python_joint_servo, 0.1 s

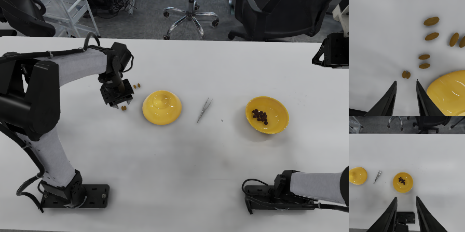R joints -13 78 99 -85 -6 -11, 277 -354 322, 47 1 -88, 0 -100 -1, 34. L joints -18 110 72 -52 1 -44, 323 203 35, 1 0 -100, 45 -89 1, 35. Camera -81 2 715, 46 1 -89, 1 -100 -1
right.servo_j([-0.227, 1.356, 1.733, -1.476, -0.109, -0.190])
right.gripper.move(0.034)
left.servo_j([-0.316, 1.918, 1.254, -0.905, 0.011, -0.776])
left.gripper.move(0.035)

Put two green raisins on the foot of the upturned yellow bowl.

right.gripper.move(0.036)
left.servo_j([-0.314, 1.919, 1.251, -0.898, 0.004, -0.663])
left.gripper.move(0.027)
